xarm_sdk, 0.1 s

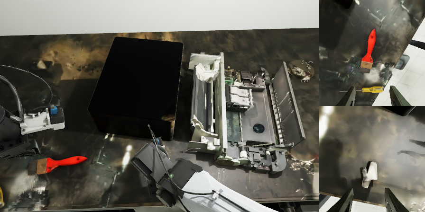R 266 7 54, 31 7 -95, 22 -97 0, 50. L 331 337 189, 3 -9 -100, -93 -37 1, 52. Camera 100 24 699, 55 -2 -83, -4 -100 0
right.set_servo_cartesian([265.7, 6.5, 54.1, 179.9, -18.6, 13.0])
right.set_gripper_position(459)
left.set_servo_cartesian([330.7, 337.5, 188.6, 179.6, -5.6, -68.1])
left.set_gripper_position(477)

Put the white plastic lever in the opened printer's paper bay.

right.set_servo_cartesian([266.5, 7.8, 54.6, 180.1, -19.3, 12.9])
right.set_gripper_position(462)
left.set_gripper_position(483)
